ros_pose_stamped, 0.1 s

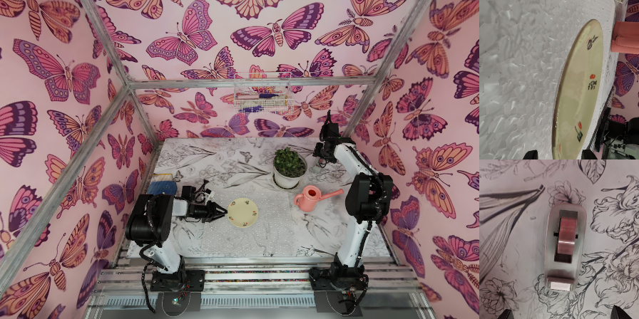R 511 -353 139, 48 -25 -84, -46 -89 0, 61. L 263 140 30, 12 -88 -45, 7 -45 89, 27. Camera -117 60 895, 63 0 -78, -1 -100 -1
right_pose: {position: {x: 0.5115, y: -0.3534, z: 0.1389}, orientation: {x: 0.932, y: -0.229, z: 0.273, w: 0.066}}
right_gripper: {position: 0.0608}
left_pose: {position: {x: 0.2629, y: 0.1405, z: 0.0301}, orientation: {x: 0.850, y: 0.062, z: 0.033, w: 0.522}}
left_gripper: {position: 0.0272}

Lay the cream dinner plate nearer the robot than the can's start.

right_pose: {position: {x: 0.5169, y: -0.3624, z: 0.1454}, orientation: {x: 0.915, y: -0.273, z: 0.284, w: 0.089}}
right_gripper: {position: 0.0597}
left_pose: {position: {x: 0.2629, y: 0.1405, z: 0.0302}, orientation: {x: 0.850, y: 0.062, z: 0.033, w: 0.522}}
left_gripper: {position: 0.0262}
